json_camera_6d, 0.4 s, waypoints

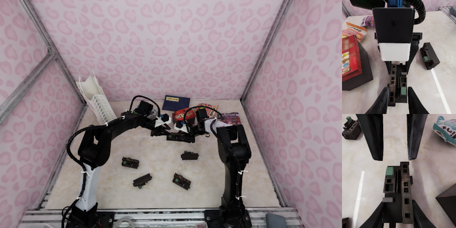R 48 133 978, -78 35 53, 8 -77 63, 41. L -16 96 938, 85 37 36, -7 77 -63, 32. Camera 880, -1 -65 -76
{"right": {"position": [0.048, 0.133, 0.978], "rotation": [-0.625, -0.532, -0.571, 0.082, -0.772, 0.630], "gripper": 0.041}, "left": {"position": [-0.016, 0.096, 0.938], "rotation": [0.516, -0.513, -0.686, -0.068, 0.774, -0.629], "gripper": 0.032}}

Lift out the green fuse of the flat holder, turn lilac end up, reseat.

{"right": {"position": [0.049, 0.153, 0.997], "rotation": [-0.632, -0.538, -0.557, 0.082, -0.762, 0.643], "gripper": 0.000}, "left": {"position": [-0.011, 0.129, 0.963], "rotation": [0.490, -0.528, -0.694, -0.083, 0.764, -0.640], "gripper": 0.032}}
